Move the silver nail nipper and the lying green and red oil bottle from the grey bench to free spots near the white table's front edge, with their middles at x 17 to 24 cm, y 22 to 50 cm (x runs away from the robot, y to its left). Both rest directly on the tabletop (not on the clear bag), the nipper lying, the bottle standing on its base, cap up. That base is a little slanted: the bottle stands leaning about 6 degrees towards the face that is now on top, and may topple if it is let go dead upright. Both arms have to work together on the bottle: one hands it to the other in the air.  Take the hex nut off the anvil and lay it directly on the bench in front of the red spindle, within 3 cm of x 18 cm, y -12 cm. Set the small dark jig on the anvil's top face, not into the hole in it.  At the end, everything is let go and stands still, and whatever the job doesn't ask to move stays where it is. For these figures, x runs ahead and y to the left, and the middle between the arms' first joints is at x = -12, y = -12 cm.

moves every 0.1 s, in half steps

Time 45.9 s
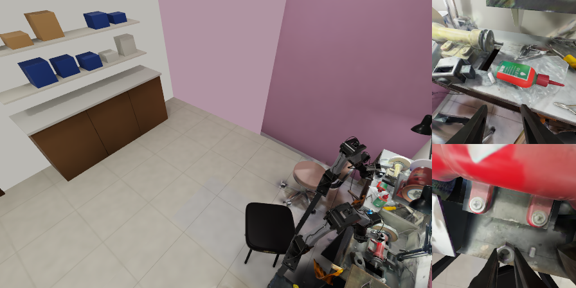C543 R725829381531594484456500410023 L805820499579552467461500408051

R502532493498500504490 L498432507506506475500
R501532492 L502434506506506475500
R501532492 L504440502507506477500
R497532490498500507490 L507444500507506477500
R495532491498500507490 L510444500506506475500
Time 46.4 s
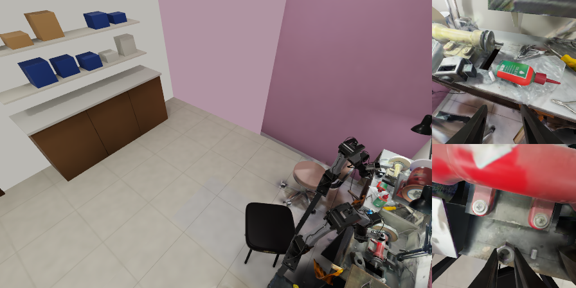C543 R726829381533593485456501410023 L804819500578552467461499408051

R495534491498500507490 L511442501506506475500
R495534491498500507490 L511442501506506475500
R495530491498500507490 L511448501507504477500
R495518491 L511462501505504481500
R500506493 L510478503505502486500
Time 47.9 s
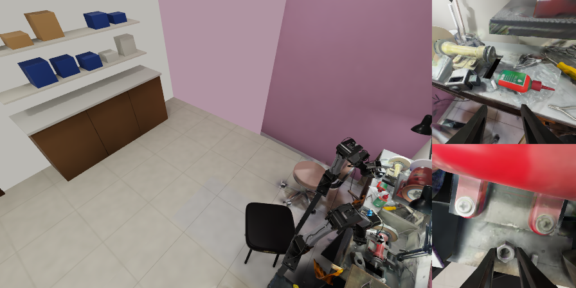C543 R725833380530594484456498410035 L804812498583545467461504408051

R508474504 L499522466476470528500
R506462508 L511512471472462529491
R503448513501502494500 L517506479469456529491
R494436512499500496500 L515512481469454532495
R484426505499500498500 L513516480468452534500
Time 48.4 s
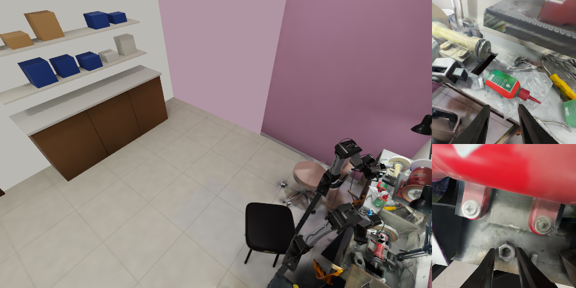C543 R725832380530594484456499410035 L805814489581552473477486404044

R461424495497496500504 L509522483471454535500
R439428484497496502500 L506528485471456535500
R431444480496494505500 L505528494478462530500
R416456473495494509510 L507526492480462530500
R411460473495492509510 L509526488479462531500
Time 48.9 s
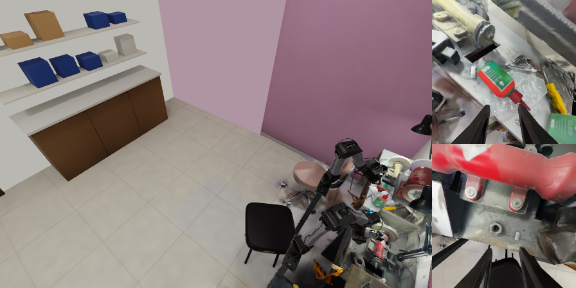C543 R717823378530594484459498409045 L806817484577560479498470405044

R418460472495492509506 L509526488482466529500
R420456465495492506500 L505528491482464532500
R420460461495492506500 L504528492483462533500
R420470461495492506500 L502526493486466531500
R423482453496494505500 L501526494486466531500
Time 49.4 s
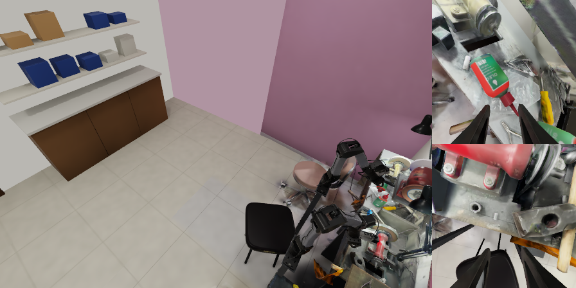C543 R703817371529594482462494408048 L807818480572568483517460410044

R427496445497494502500 L498528494486464534500
R437502448498496504500 L499526496489466531500
R452508451 L498526494489466531500
R471508459502494496500 L495526496489466531500
R476512463502494493500 L495528496490468530500
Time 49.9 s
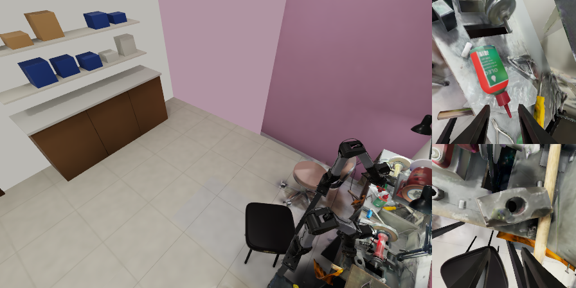C543 R691821358523595478462489408048 L807819477565575487536455418044

R489504479504494492500 L494524499494474525500
R499498488506494488500 L494524499494474525500
R503496490507494487500 L494524499495474526500
R498498491507494487500 L498522497494474525500
R500496493506494488500 L495522496495476524500
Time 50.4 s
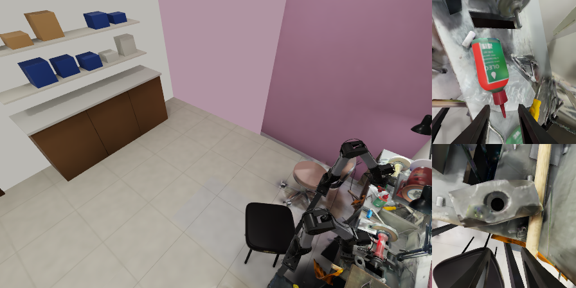C543 R688824352525595479462489408048 L807820475560579489549453427044

R506492501507494490500 L491522502497480522500
R507490502507496490500 L491522502497480522500
R507492500505496491500 L493520500495478524500
R503496498504498492500 L493520498495478524500
R502496496504498492500 L492520496494478525500
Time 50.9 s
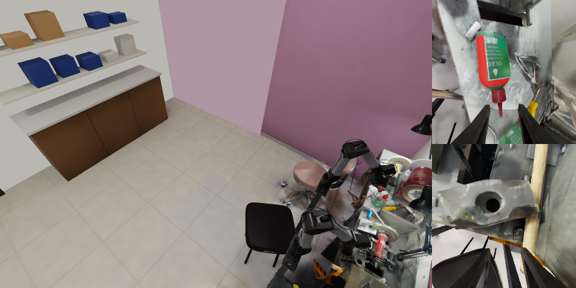C543 R687825350526594479462489408048 L807821474555583489559452435044

R503494500504498492500 L490522500496482521500
R504490505504498492500 L490522503499486518500
R507488510505496491500 L490520503502492516500
R507488510507496492500 L492520503504494515500
R506488511507498492500 L494518502505494514500
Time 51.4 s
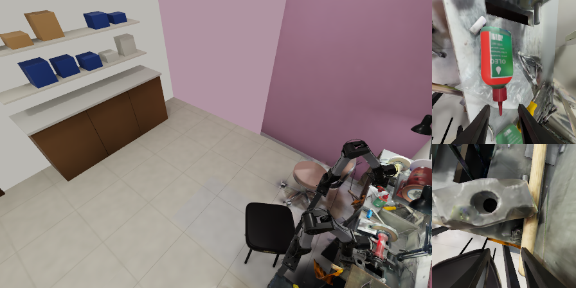C543 R687826349526594479463489408048 L807821474553584490564453439044

R505488509505498494500 L494518502504494512500
R505488509505498494500 L494514502505496509500
R503494508 L494510505505496506500
R501500504 L498504504
hold
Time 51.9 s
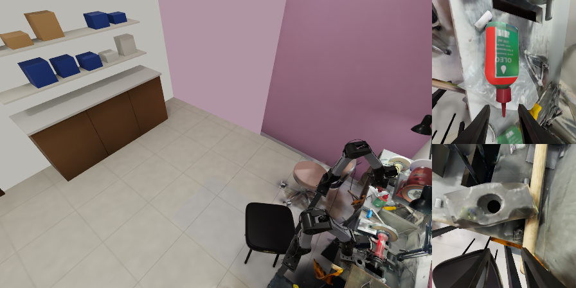C543 R688824350529594481463492407048 L806823474549587492567457440044

hold
hold
hold
hold
R496518495504510502500 L512508499497504502500
R491536492508520504500 L522514499492506503500
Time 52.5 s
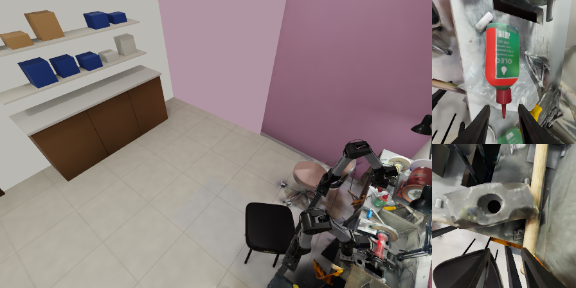C543 R688825350529594481462493408048 L807824474548587493568458439044

R491544492509522505500 L525520496492506503500
R492544493509520505500 L521520494491506502500
R499532496507514502500 L517514489493506498500
R502524496503508500500 L519510485494506495500
R502522499 L519508488495504494500
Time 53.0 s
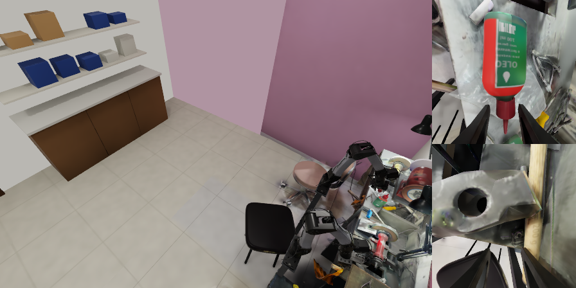C543 R687830349526595482456495410048 L808829474544590492569461439044

R500522500500504503500 L517512492495502494500
R498524501 L520508493495502494500
R498524501 L521508491495502494500
R497524502 L515500493495504494500
R496524501 L509496495495504494500
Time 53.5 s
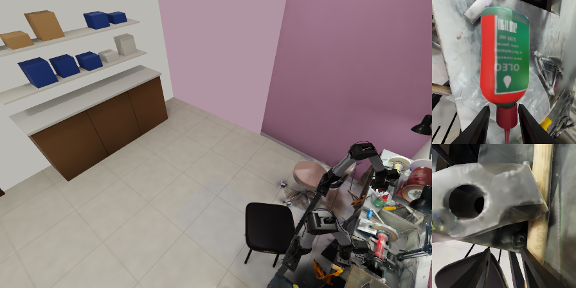C543 R687833349526595482456495410048 L809831474543590492569461439044

R501514502501502502500 L505498496495504494474
R504504502502502499500 L505498496495502494474
R508496501 L505498496495502494486
R507496502 L503498498495502496492
R507496502 L505498496495502496492
R506496501 L505498496495502496492
R506496501 L503498498496502495490
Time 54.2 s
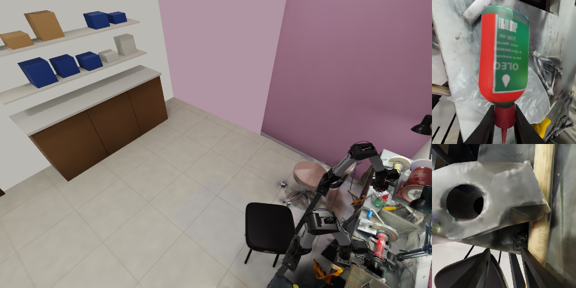C543 R687834349527595482456495410048 L809831473544589492569460439026

R506496501 L503498498496502495490
R506496501
R506496501
R504498502
hold
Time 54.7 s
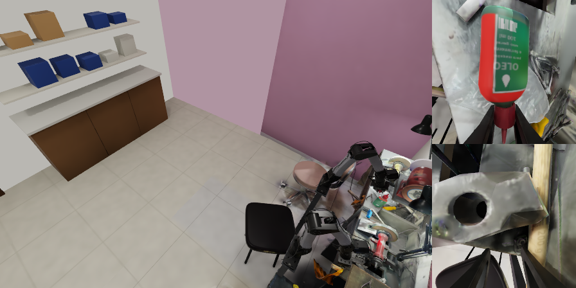C543 R688833348528594481456496411048 L810831473546588490568458440026

R496504501
R496506501
R496504501
R496502501
hold
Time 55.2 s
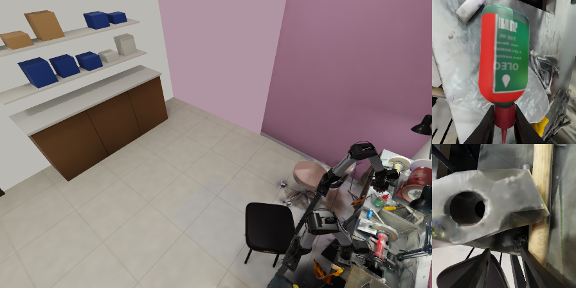C543 R688833348527595482455496411048 L810831473546588490568458439026

hold
hold
R502500499502500503500 L501476502496496501490
R503500498506500508500 L506454501490492500490
R503502498507500512500 L504440499482490503490
R499504498508498514500 L506428495478486504490
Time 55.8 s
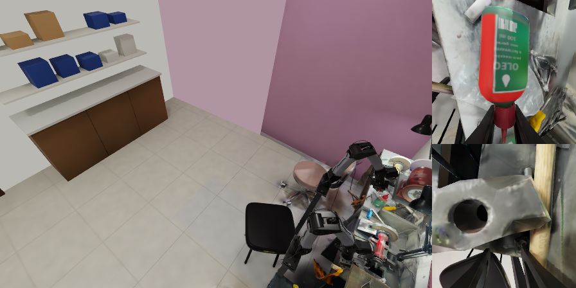C543 R690832348524596484455496411048 L809828474544589487570457442026

R493504500507498515500 L510420490469482509490
R488506501507498515500 L506418488463478514490
R482516503504498512500 L503428488457476520490
R475524504500498510500 L497438490455474527490
R481516502499498506500 L497446490452474529490
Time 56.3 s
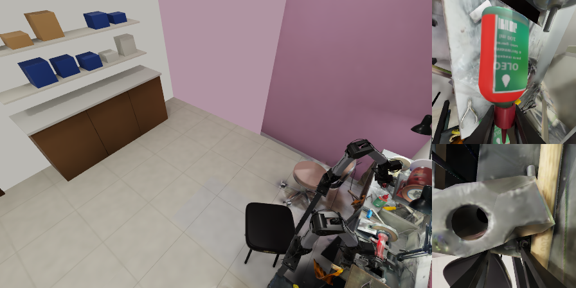C543 R690833348520597486454497411048 L810816474540588473579452462026

R488508501500498503500 L497452490450474531490
R488506501 L498456491450476531490
R488508501 L498464491449476532490
R490506500 L501470494449478532490
R490506500 L502472496447478533490
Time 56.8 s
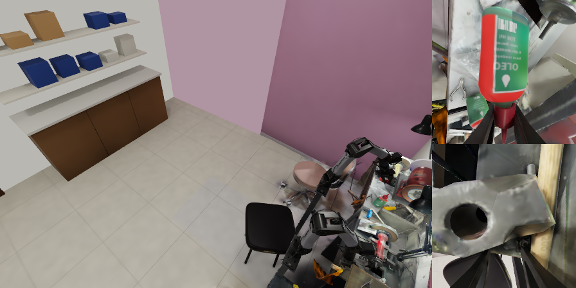C543 R690833348520597486454496411048 L811808476536582456589455488026

R490506500 L504474499447478533490
R490506500 L507472500447478533490
R490506500 L508476501446478531490
R490506500 L510476503446478531490
R493506500 L510484507444478533490
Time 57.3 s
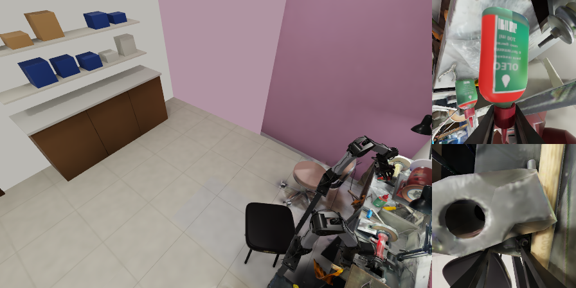C543 R689834349519597486455496411048 L814804480535572440593466513026

R496502501 L513490507444478533490
L515496506448482527490
L515498503454484523490
L516496501462488516490
L517494499468490514490
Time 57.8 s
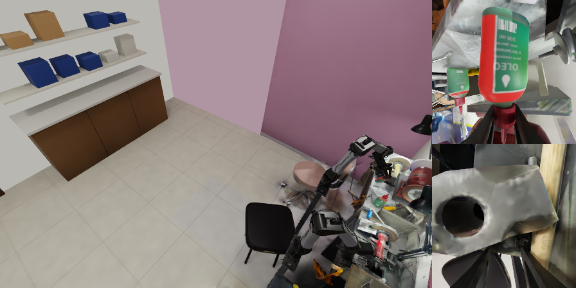C543 R689834349518597486455496411048 L816805484535562430593480529026

L519494498473494511490
L517498499470492513490
L514502499467492516490
L511504501465490520490
L510502497471492515490
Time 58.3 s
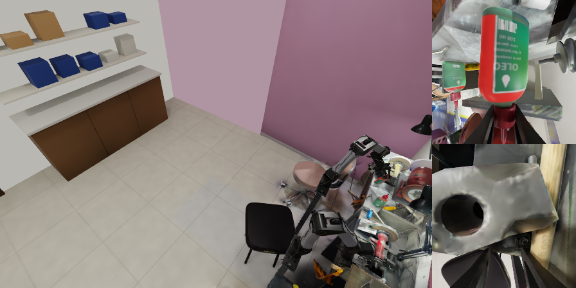C543 R688834349518597486455496411048 L817806486536555425593489536026

L511496494479496511490
L511492491483498508490
L510494490485498507490
L511494491485498507490
L510496493485500507490
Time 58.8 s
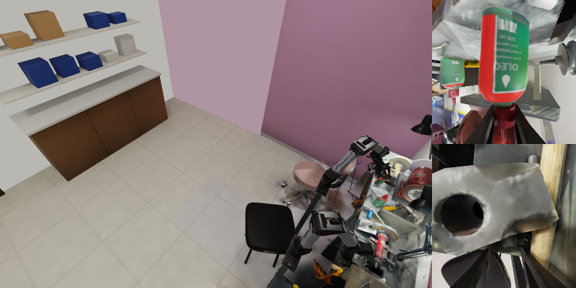C543 R688834349518597486455496411048 L817806485536553423592493538026

L510496493489500506490
L504498495491500505490
L495498494494500505490
L495500494
L495502496
